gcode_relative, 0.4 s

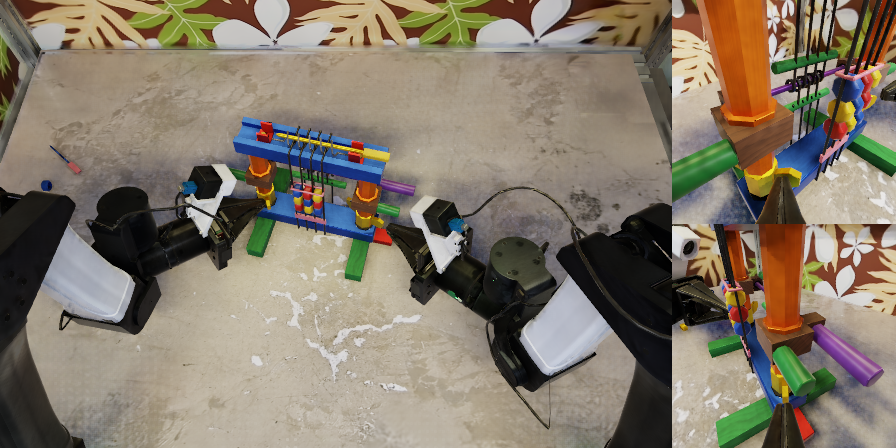R 327 -76 78, 67 72 -19, 73 -68 -1, 0. L 372 117 72, 57 -80 -20, -82 -58 1, 0. Camera -6 -5 720, 48 1 -88, 1 -100 -1

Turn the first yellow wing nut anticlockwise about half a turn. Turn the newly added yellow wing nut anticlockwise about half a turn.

T1 G91 G1 X-3.9 Y4.7 Z-1.6 A0.6 B-0.7 C5.9 S0.0
